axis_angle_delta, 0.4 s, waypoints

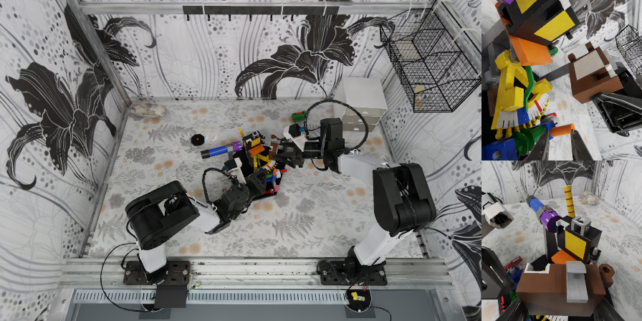R 369 -84 157, 23 92 -31, 97 -26 -4, 60. L 298 -27 118, 80 -56 -20, -15 -51 84, 19. Camera -125 39 903, 52 1 -86, 0 -100 -1

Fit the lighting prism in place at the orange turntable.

right position: 0.4 0.6 0.5; rotation: 0.46 -0.76 0.46 3.1; gripper: 1.9
left position: 0.1 -0.2 1.1; rotation: -0.68 -0.61 -0.41 2.6; gripper: 2.0
